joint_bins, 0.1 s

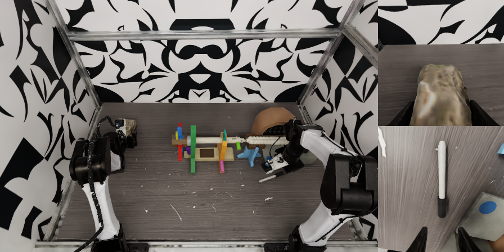R joints -5 100 68 -58 2 -113, 307 -334 67, 1 -4 -100, 95 32 -1, 38. L joints 11 124 50 59 13 3, 517 358 51, 95 -6 -30, -7 -100 1, 67. Camera -126 59 882, 63 0 -78, 0 -100 0

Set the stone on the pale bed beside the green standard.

128 128 128 128 128 128 109 128 128 128 128 128 128 159
